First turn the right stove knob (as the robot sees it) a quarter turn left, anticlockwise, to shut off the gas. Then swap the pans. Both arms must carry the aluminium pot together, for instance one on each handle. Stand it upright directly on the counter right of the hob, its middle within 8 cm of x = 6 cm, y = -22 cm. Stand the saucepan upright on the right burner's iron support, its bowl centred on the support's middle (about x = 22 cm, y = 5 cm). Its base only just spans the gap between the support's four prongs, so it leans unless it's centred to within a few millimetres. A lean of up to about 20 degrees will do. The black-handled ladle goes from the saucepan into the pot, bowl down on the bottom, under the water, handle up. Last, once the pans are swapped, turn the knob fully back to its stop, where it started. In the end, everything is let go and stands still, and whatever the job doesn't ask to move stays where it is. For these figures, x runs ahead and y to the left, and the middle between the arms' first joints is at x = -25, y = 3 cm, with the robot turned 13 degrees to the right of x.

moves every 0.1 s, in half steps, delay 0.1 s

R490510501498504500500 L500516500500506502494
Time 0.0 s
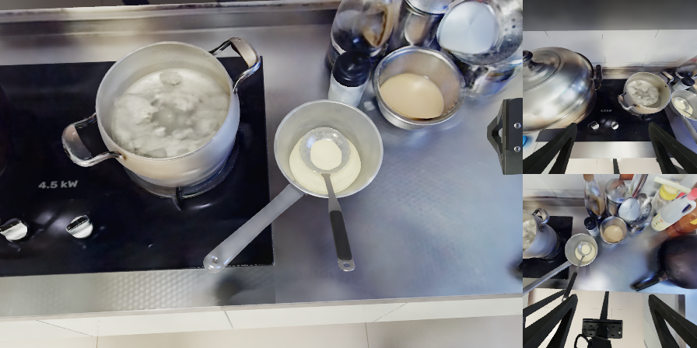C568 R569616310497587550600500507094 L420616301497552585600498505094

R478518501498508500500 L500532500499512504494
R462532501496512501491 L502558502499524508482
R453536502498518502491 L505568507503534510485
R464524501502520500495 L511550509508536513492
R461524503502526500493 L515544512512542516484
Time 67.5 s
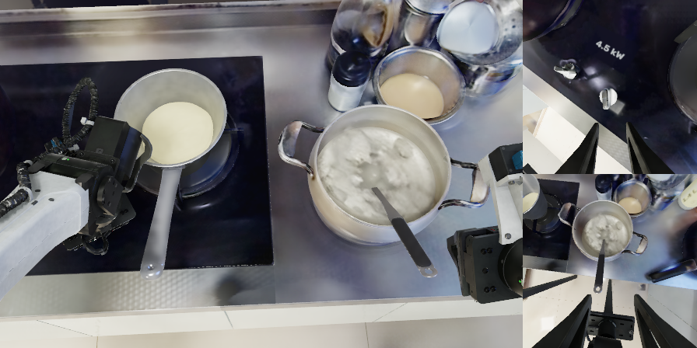C568 R560641288492588548599500515056 L432688307463592517579521557036

L482504502501492510500
L482504502501492510500
L486502502501492508500
L490500503501494504500
L494498503
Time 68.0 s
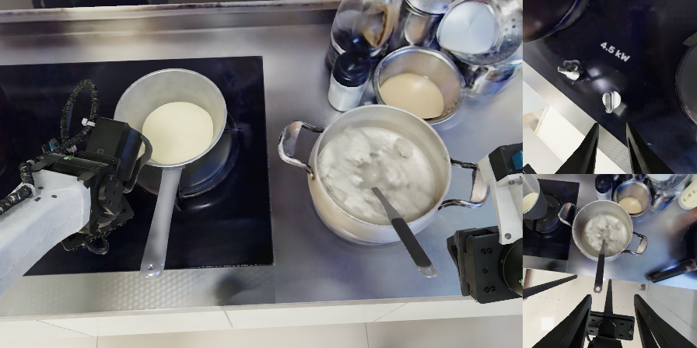C568 R560641288492588548599500515056 L430689307459590515576524560036

L498496504
L501496504
L503498504
L503498504
L503498504
L503498504
L503498504
L502498502
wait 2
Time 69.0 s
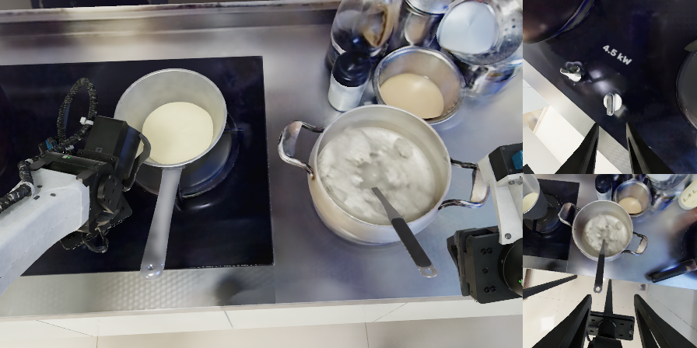C568 R560641288492588548599500515056 L430689307459590516576524561036

hold
L496512501500502500500
L488526502
L479546505500504500500
L470564500
L472564496496506501500
L480554497496506499500
L492534501500506500495
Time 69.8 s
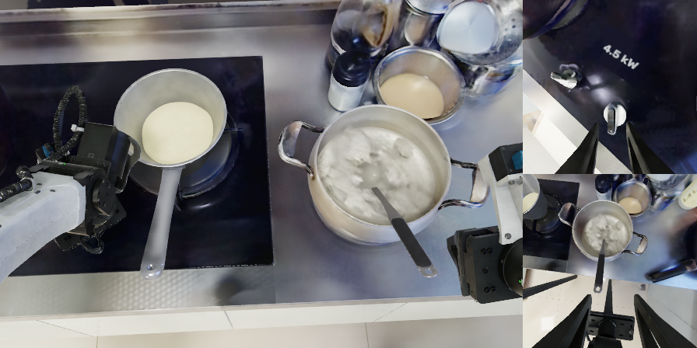C568 R560641288492588548599500515056 L425697308458590515575525561036

L496520498500506498495
L499516490
L498514486494504499500
L498514482494502499500
L498514482494502499500
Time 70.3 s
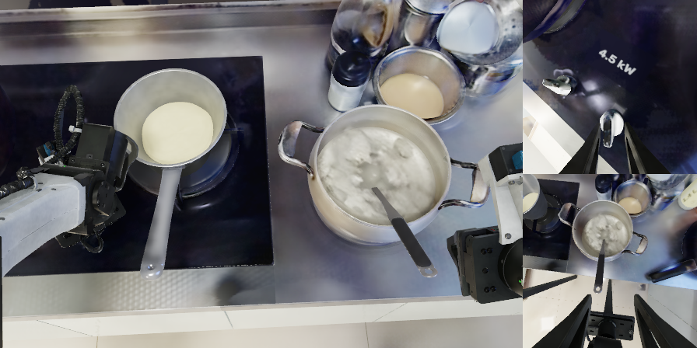C568 R560641288492588548599500515056 L425698310459589518576523560031

L498514484494502499500
L499508490
L502504496
L502504498
L502502498
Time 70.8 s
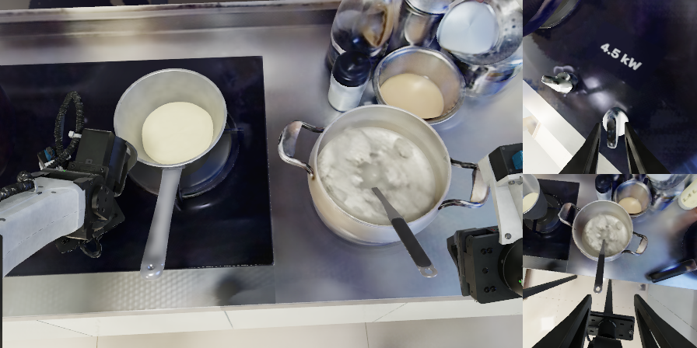C568 R560641288492588548599500515056 L424700308458589516577525559031

L502502498500500498469
L502502498500500500469
L502500500500500500486
L502500500500500500486
L502500500500500500486
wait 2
L502500500500508500490
L502500500500518500490
L502500500500532500490
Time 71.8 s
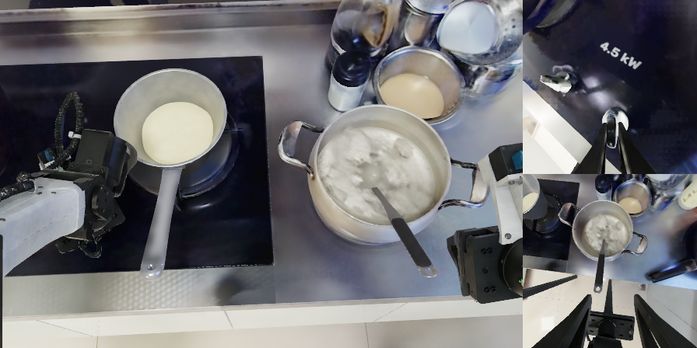C568 R560641288492588548599500515056 L424700308459590517578524558015

L502500500500544500490
L502500500500550500490
L504500501498556500490
L504500501498558502490
L504500501498560502490
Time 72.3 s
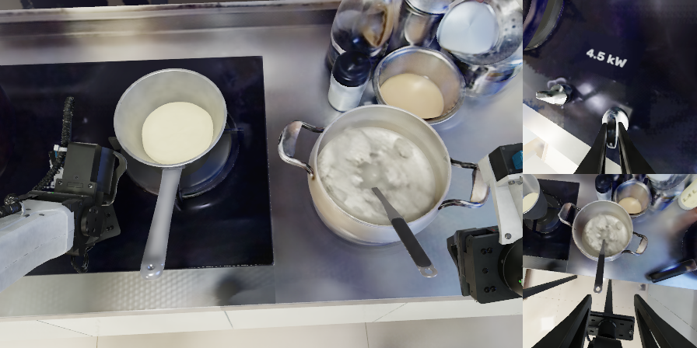C568 R560641288492588548599500515056 L424700308466590528591524535015

L504500501498560502490
L504500501498560502490
L506500501498560502490
L506500501498562502490
L506500501498562502490
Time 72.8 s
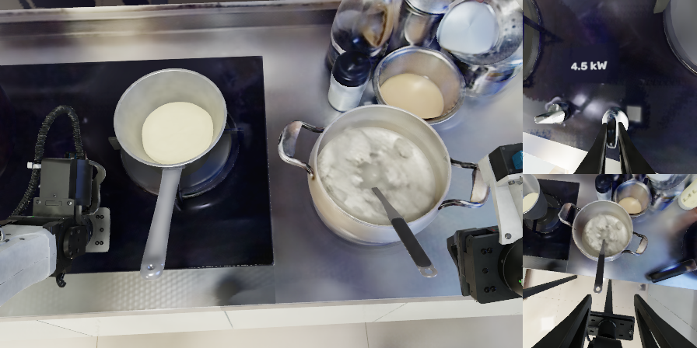C568 R560641288492588548599500515056 L424700308477590538597523503015

L506500501498564502490
L506500499498564504490
L508500499499564504490
L508500499499564504490
L508502499501564504490
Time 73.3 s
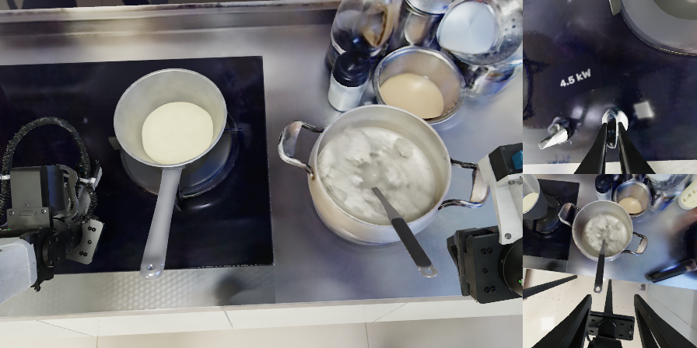C568 R560641288492588548599500515056 L424700308492590542593522470015

L508502499501564504490
L508502499501564504490
L508502499501564504490
L508500497501566504490
L510500497499566504490
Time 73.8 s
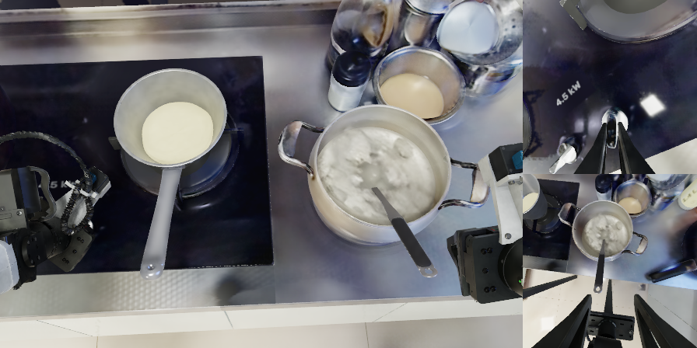C568 R560641288492588548599500515056 L424700308508590543578522441014

L510502497499566506490
L508502497499564506490
L509502495499562506490
L509502495499546504490
L508502497499532504490
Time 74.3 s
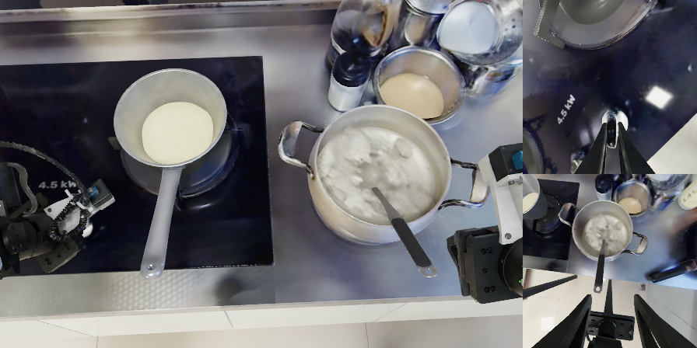C568 R560641288492588548599500515056 L424700309520590539557522421015

L508502497499524504490
L508502497499522506490
L508500497501522506518
L506500499501522506518
L506500499499518506516
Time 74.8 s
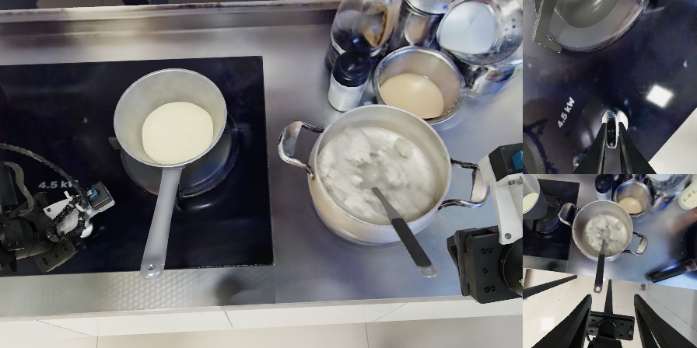C568 R560641288492588548599500515056 L424700309521590539552524418030

L506500499498508502500
L504500497
L504500497
L502500496
L499486492
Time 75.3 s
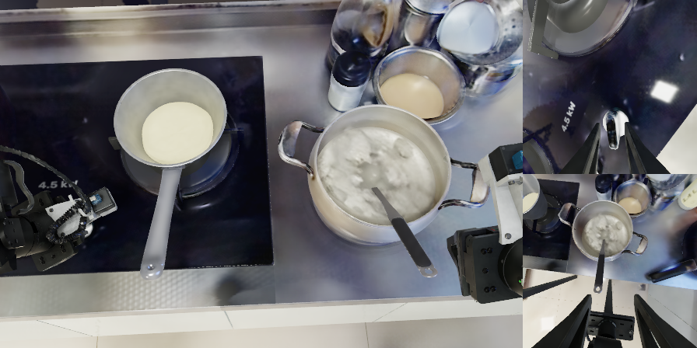C568 R560641288492588548599500515056 L424700309522590538547525415031

L496472485
L489442474501492496506
L482412469505488495506
L485396464508478487516
L490396464509470481513
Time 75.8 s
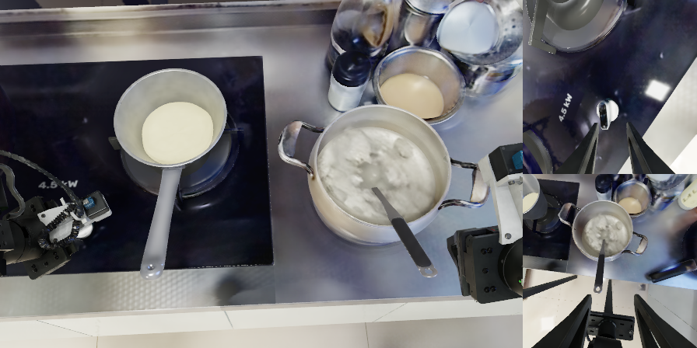C568 R560641288492588548599500515056 L422692303521591536551521417043

L499402462510464473512
L503404460508458469506
L504408466510460469500
L508414473512462471500
L508438487511474477500
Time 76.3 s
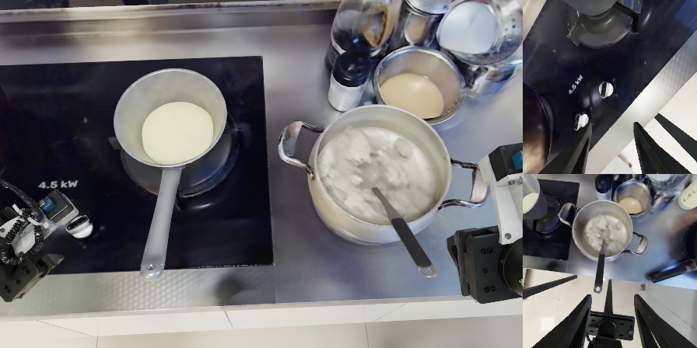C568 R560641288492588548599500515056 L421678294523588542571515431055

L508456499510484483500
L505470509509490489500
L500470514513494494500
L498470518515494496500
L497470520515494496500
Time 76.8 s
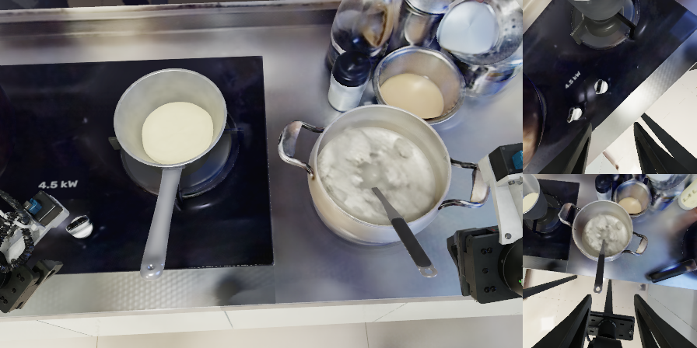C568 R560641288492588548599500515056 L422676291526587542575509435055

L497472520514496498500
L498480514510498499500
L497488508506498501500
L497496506
L498498504
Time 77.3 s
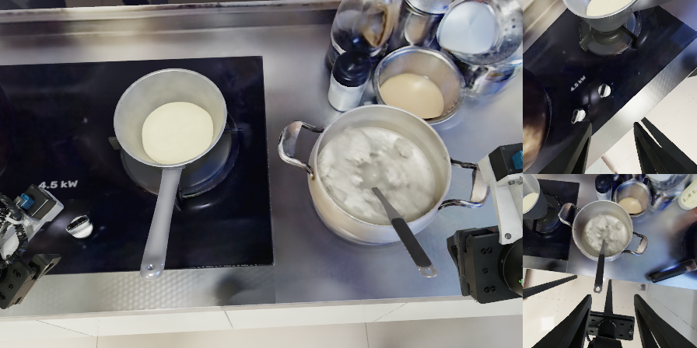C568 R560641288492588548599500515056 L423673293527585546577511437055

L498500504
L498500504
L498500504
hold
hold
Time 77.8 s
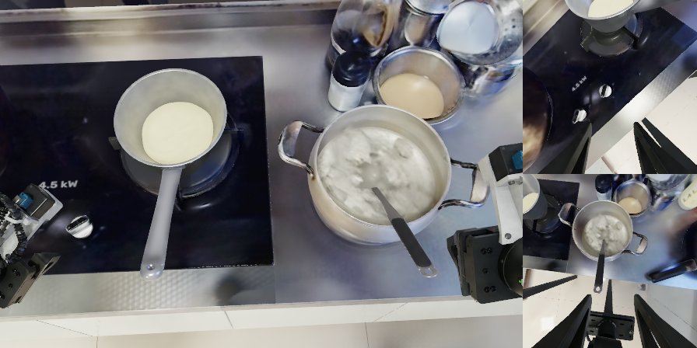C568 R560641288492588548599500515056 L422673293526584547577511437055

hold
hold
hold
hold
hold
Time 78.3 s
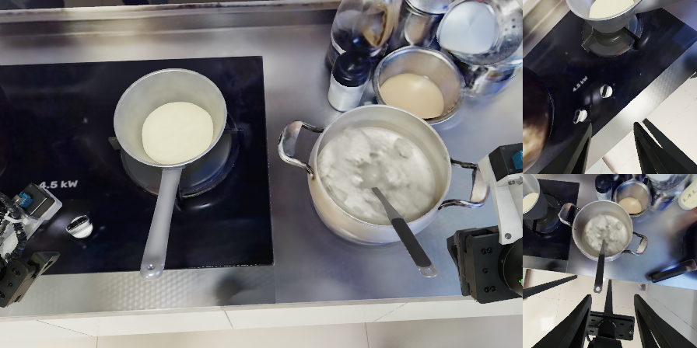C568 R560641288492588548599500515056 L422672294526584547577512437055

hold
hold
hold
hold
hold
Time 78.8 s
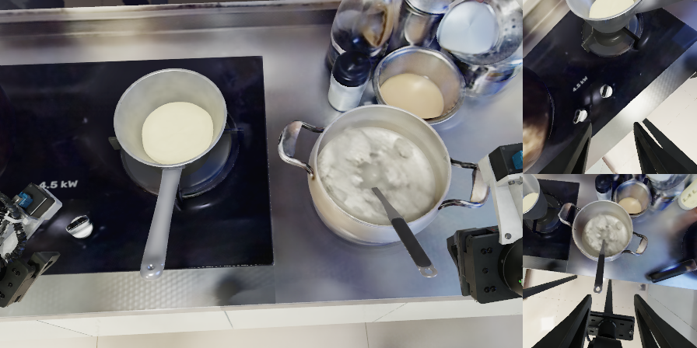C568 R560641288492588548599500515056 L422672294526584547577512437055

hold
hold
hold
hold
hold
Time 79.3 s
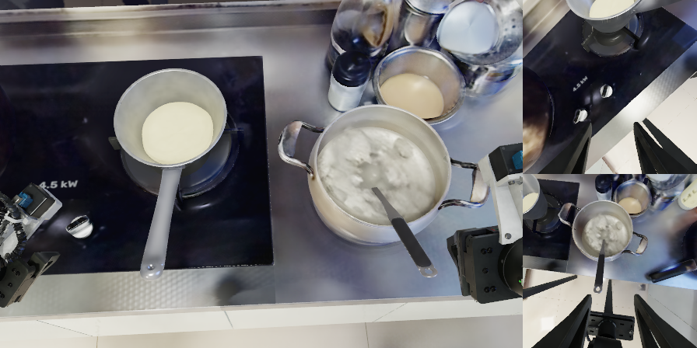C568 R560641288492588548599500515056 L422673294526584547577512437055

done
